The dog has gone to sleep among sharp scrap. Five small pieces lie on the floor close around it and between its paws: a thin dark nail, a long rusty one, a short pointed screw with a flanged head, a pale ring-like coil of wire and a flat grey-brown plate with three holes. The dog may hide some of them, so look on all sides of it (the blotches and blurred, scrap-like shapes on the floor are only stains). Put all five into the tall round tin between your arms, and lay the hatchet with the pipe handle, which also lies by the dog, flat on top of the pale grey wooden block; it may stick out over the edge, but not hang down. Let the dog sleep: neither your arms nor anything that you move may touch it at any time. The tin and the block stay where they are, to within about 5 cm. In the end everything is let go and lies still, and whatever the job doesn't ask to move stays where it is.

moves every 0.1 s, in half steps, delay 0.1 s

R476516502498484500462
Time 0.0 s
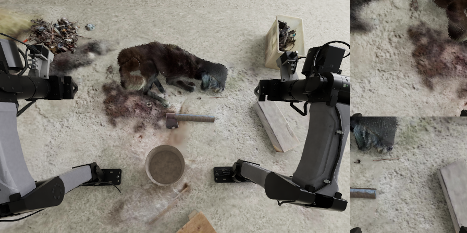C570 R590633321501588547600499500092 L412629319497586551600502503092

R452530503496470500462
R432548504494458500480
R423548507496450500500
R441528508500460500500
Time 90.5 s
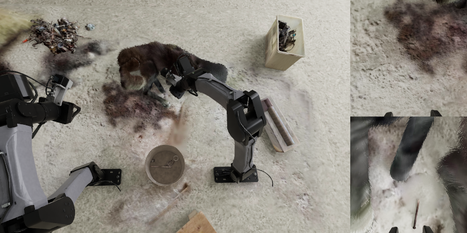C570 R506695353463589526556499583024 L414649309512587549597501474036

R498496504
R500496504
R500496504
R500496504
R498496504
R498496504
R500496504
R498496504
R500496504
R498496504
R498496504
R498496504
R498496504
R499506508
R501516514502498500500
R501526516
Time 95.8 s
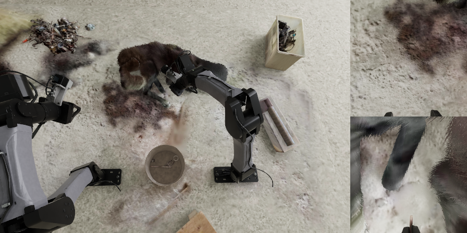C570 R505695357460588526556502583003 L414649309512587549597501474036

R508472493
R508472493
R508472493
R508472493
R508472493
R508472493
R508472493
R506470494
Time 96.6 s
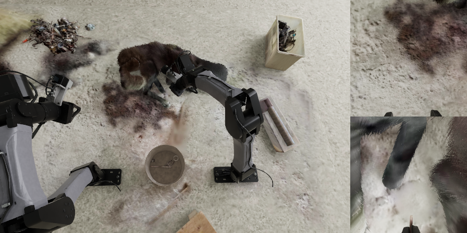C570 R506695357461589525556502583003 L414649309512587549597501474036

R504474498
R502484500
R500494500
R500496500
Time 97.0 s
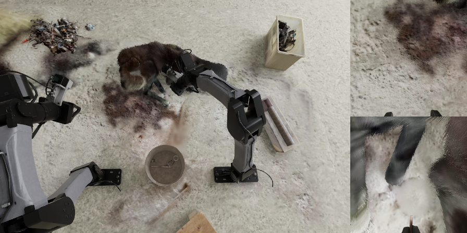C570 R506692356461588526556501583003 L414649309512587549597501474036

R500496500
R500496502
R498496502
R500496502
R500496502
R498496502
R498496502
R495470488
R492446475500496500500
R493436449502498498500
R492436429
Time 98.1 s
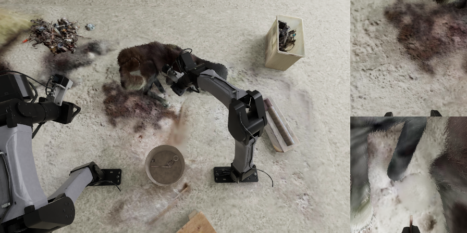C570 R507689355462589525556501583003 L414649309512587549597501474036

R493458423502500498500
R494486409496502496500
R496502408492504496500
R496506408492504496500
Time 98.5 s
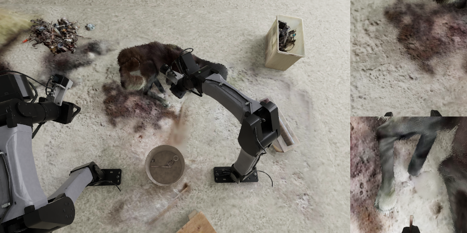C570 R506678345460587529555497584003 L414649309512587549597501474036

R494496405494504498500
R494490405
R496492406494504498500
R496496404494504498500
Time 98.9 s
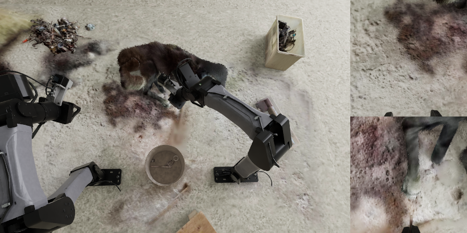C570 R504673331459587529554497584003 L414649309512587549597501474036

R498500404494504496500
R500504404494504496500
R500504406494506496500
R502504408494506496500
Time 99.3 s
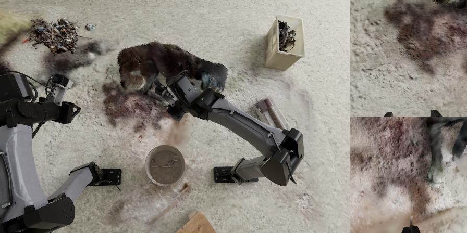C570 R502669317458586528553498585003 L414649309512587549597501474036

R502504410494506496500
R504504410496508496500
R504506410496508494500
R504506412496508494500
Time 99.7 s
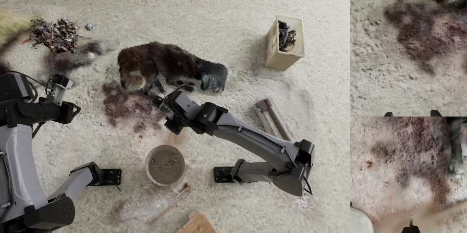C570 R500665302456585528551498586003 L414649309512587549597501474036

R503510414496508494500
R503514414498510494500
R505516416498510494500
R497520418500510498500
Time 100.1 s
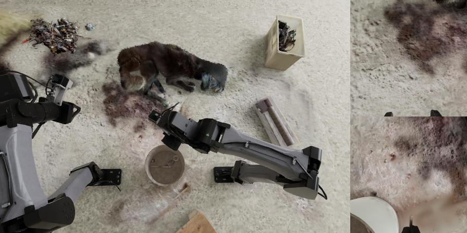C570 R498662288455585527550499587003 L414649309512587549597501474036

R493526421500510500500
R492530437502510500500
R481544449502510500500
R473558458502508500500
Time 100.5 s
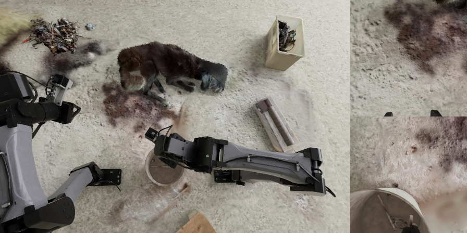C570 R496663274454585527549499587003 L414649309512587549597501474036

R472554470502508500500
R463570476502506502500
R459580479502506504500
R461580480504504504500
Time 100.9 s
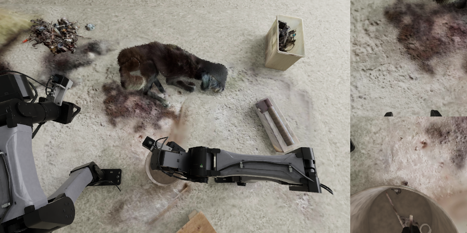C570 R494667269455585527550499587003 L414649309512587549597501474036

R467578486
R470568492502504504500
R476564495
R478560495
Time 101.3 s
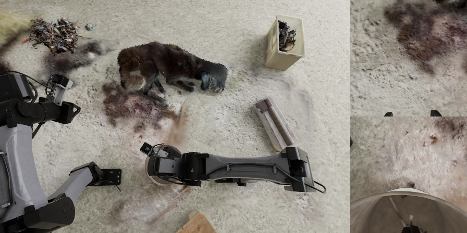C570 R491678266455585527550499587003 L414649309512587549597501474036

R484554493
R488550495
R490546495
R492546496502500500500
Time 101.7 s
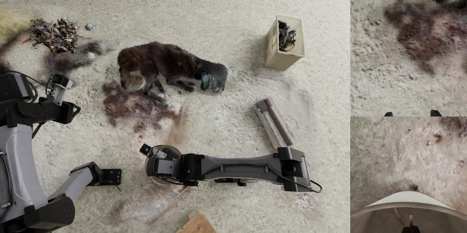C570 R490682266454585527550500587003 L414649309512587549597501474036

R494548496
R496548496
R496548496500500496500
R496540496
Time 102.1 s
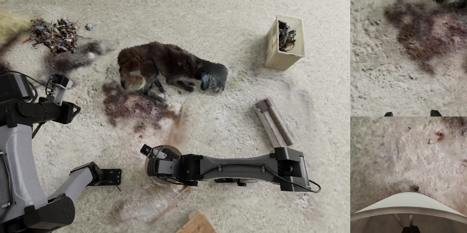C570 R490685266453584527550500587003 L414649309512587549597501474036

R496536496
R496532496
R498530496
R498532496
R498532496
R498532496
R498532496
R498532496
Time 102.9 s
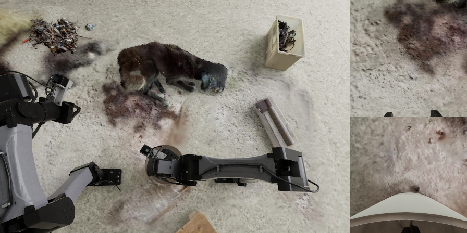C570 R489686266454585527550500587003 L414649309512587549597501474036

R500528494
R500514496
R496504496
hold
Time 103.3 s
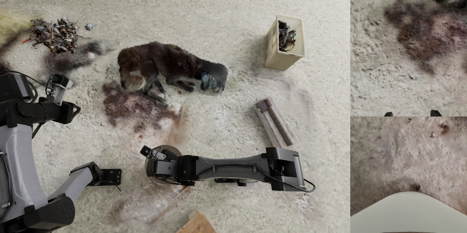C570 R489690266455585526550499587003 L414649309512587549597501474036

hold
hold
hold
hold
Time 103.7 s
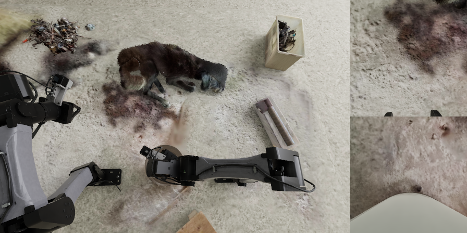C570 R489689265454585526549500587003 L414649309512587549597501474036

hold
hold
hold
hold
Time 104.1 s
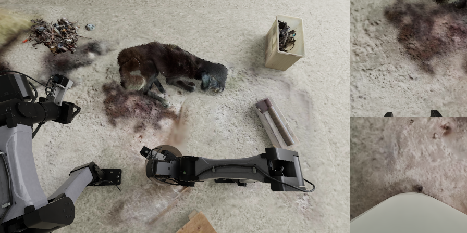C570 R489690265455585526550500587003 L414649309512587549597501474036

R502500502502502500522
R502500502502500500522
R502500502500500500513
R500498502
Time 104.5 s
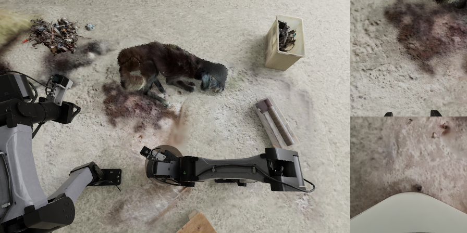C570 R489690265455585527550499587024 L414649309512587549597501474036

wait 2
R504466500
R508438501
R516414495498500498500
R519392491496500498500
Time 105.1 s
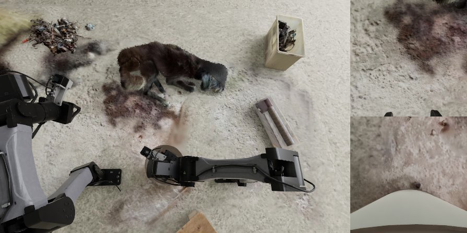C570 R490689265456586527550499587024 L414649309512587549597501474036

R533382482494500494500
R552386475493500488500
R566392470491500483500
R574394469491500481500
